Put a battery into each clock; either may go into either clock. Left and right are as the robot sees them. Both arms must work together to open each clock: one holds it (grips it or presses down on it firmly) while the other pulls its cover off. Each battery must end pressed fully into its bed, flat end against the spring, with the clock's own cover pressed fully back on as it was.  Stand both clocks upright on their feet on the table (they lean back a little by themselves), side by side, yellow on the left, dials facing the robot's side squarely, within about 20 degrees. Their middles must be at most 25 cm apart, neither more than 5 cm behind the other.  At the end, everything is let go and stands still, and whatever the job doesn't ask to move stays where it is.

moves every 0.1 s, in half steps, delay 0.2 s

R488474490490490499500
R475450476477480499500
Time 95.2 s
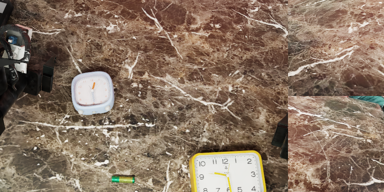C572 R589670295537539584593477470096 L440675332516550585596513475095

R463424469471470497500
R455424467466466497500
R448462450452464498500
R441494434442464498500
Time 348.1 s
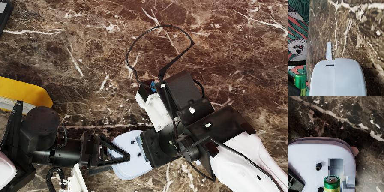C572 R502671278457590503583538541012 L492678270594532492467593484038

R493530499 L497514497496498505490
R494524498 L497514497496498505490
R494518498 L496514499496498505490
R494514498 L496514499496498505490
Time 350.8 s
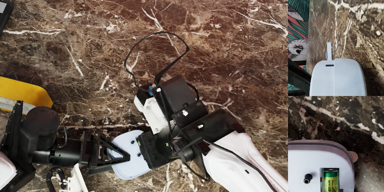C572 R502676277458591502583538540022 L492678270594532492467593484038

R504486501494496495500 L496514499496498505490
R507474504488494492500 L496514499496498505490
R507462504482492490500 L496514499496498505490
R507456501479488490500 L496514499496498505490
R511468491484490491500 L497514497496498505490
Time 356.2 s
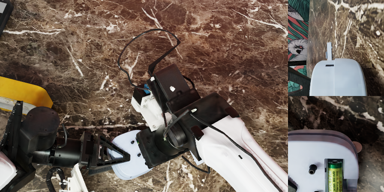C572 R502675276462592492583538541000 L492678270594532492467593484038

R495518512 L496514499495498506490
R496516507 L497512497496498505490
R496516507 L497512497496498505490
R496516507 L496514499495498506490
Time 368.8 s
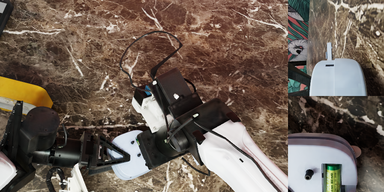C572 R501677275460591494582539541000 L492678270594532492467593485038

R501550464491498492500 L496514499495498506490
R501550464489498491500 L496514499495498506490
R503550466488496490500 L496512499495498506490
R501550464488496490500 L496512499495498506490
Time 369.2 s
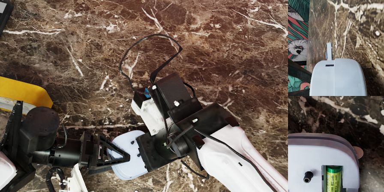C572 R501677275459591495582539541000 L492678270594532492467593485038

R501550464488496490500 L496514499493498505490
R503550466488496490500 L497514497493498505490
R503550466488496490500 L497512497495498506490
R503550466488496490500 L497512497495498506490
R501550464487496491500 L496514499493498505490
R508516481487498491500 L496514499493498505490
R514482496488498490500 L496512499495498506490
R517456499485496493500 L497512497495498506490
R521432502485494496500 L497514497493498505490
R524426494483492499500 L496514499493498505490
R524432484477492499500 L496512499495498506490
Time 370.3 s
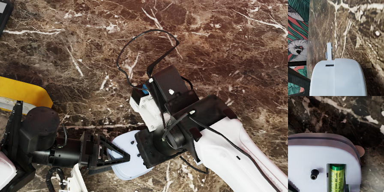C572 R501672277461592492582539541000 L492678270594532492467593485038

R519462474477492499500 L497512497495498506490
R515488470480494496500 L497514497493498505490
R510504472484494497500 L496514499495498506490
R508506481488496498500 L496514499495498506490
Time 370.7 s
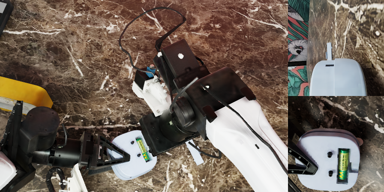C572 R503662278460591487581541541000 L492678270594532492467593485038

R503502490493498499500 L496514499495498506490
R502502491 L496514499493498505490
R502502494 L496514499493498505490
R502502494 L497514497495498506490
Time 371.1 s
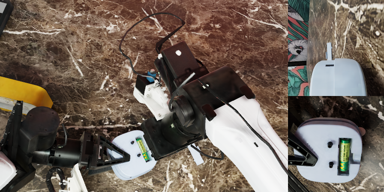C572 R504663276462591483581542541000 L492678270594532492467593485038

R502502494 L497514497495498506490
R502502494 L497514497493498505490
R502502494 L496514499493498505490
R501502496 L496514499495498506490
L497512497495498506490
L497514497495498506490
L496514499493498505490
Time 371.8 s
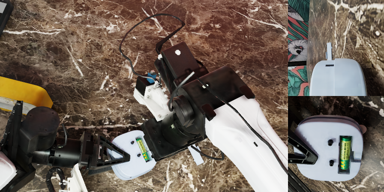C572 R504663275462591482581542540000 L492678270594532492467593485038

L496514499493498505490
L496514499495498506490
R524502502507500485514 L497514497495498506490
R547508500513500472512 L497514497495498506490
R570512501519500459509 L496514499493498505490
R582512499524500450500 L496514499495498506490
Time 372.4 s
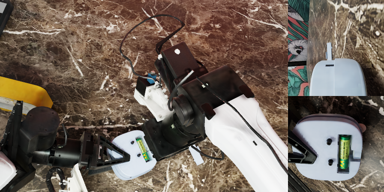C572 R506664275465592483583539540012 L492678270594532492467593485038

R590508495527500447500 L496514499495498506490
R592506497528500445500 L497514497493498505490
R568502497522500458500 L496512499495498506490
R561504499520500462500 L496512499495498506490
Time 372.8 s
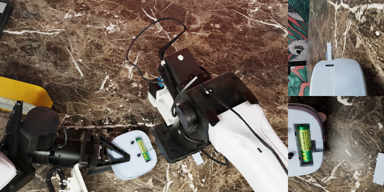C572 R517667276486599491589516543012 L492678270594532492467593485038

R558504499520502464500 L497514497495498506490
R557504498520502464500 L497514497493498505490
R545498499519502471500 L496514499493498505490
R533500504521502476500 L496512499495498506490
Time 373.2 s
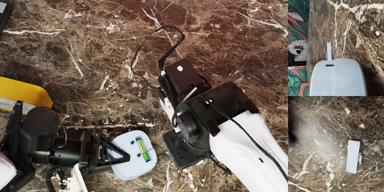C572 R524669275502600496589500545012 L492678270594532492467593485038

R527504505519502477500 L497512497495498506490
R523508504518502479500 L497514497495498506490
R522508505518504479500 L496514499495498506490
R522508505517504480500 L496514499495498506490
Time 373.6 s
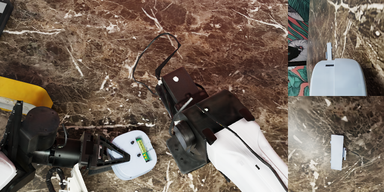C572 R527671275511599501588490546012 L492678270594532492467593485038

R522510505517504480500 L496514499495498506490
R520508504516504482500 L496514499495498506490
R517504501514504486500 L496514499495498506490
R514500502512504489500 L496514499495498506490
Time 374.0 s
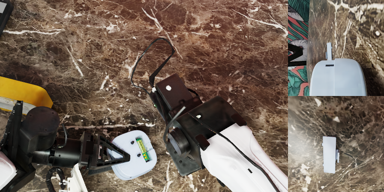C572 R529673275518598505587481545012 L492678270594532492467593485038

R513498500509504492500 L496514499493498505490
R512496502509502492500 L496514499495498506490
R510496501508502494500 L497514497495498506490
R510496501508502494500 L497514497495498506490
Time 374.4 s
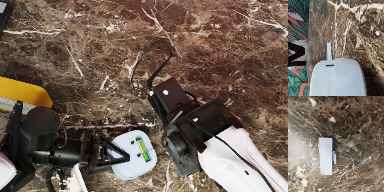C572 R529673275519598506587480545012 L492678270594532492467593485038

R510496501508502494500 L496514499495498506490
R510496501508502494500 L496514499495498506490
R510496501508502494500 L496514499495498506490
R508496499508502494500 L497514497495498506490
R506494500505502497500 L496514499493498505490
R503492503 L496514499495498506490
R503494503 L496512499495498506490
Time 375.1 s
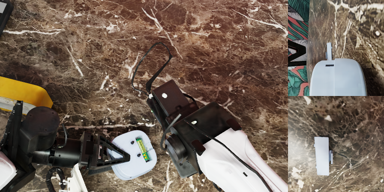C572 R530674275522597508587477544012 L492678270594532492467593485038

R503494503 L497514497495498506490
R503494503 L497514497495498506490
R502494501 L496514499495498506490
R502494501 L496514499495498506490
R502494501 L496514499495498506490
R502496501 L496514499495498506490
R502496501 L496514499495498506490
R502496501 L496514499495498506490
R502496501 L497514497493498505490
R502496501 L496514499493498505490
R502496501 L496514499495498506490
L497514497495498506490
L497514497495498506490
L496514499495498506490
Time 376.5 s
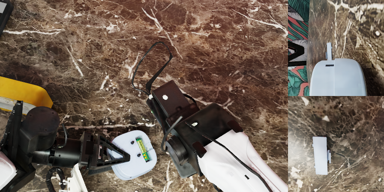C572 R531673276522597509587476544012 L492678270594532492467593485038

L496514499495498506490
R502516513 L496514499495498506490
R503528524 L496514499495498506490
R503530524500498500500 L496514499495498506490
R504542517 L497514497495498506490
R501548508495496496500 L497514497495498506490
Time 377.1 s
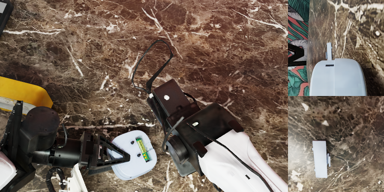C572 R530674278521597511588476542012 L492678270594532492467593485038

R500550503495494496500 L496514499495498506490
R502544501495496496500 L496514499495498506490
R502538501494496498500 L496514499495498506490
R500536503494496498500 L496514499495498506490
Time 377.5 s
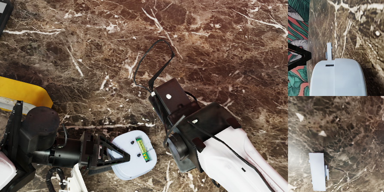C572 R531678279521597511587476542012 L492678270594532492467593485038

R500540500494496498500 L496514499495498506490
R503542497493496496500 L496514499495498506490
R503542497493496496500 L496514499495498506490
R501534498494496498500 L496514499495498506490
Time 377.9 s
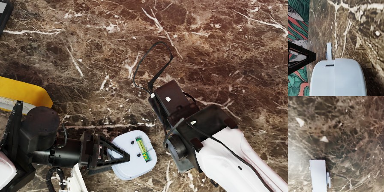C572 R530680279521597512587476542012 L492678270594532492467593485038

R503528497494496498500 L497514497495498506490
R503524497494496498500 L497514497495498506490
R503522497493496496500 L496514499495498506490
R504520495493496496500 L496512499495498506490
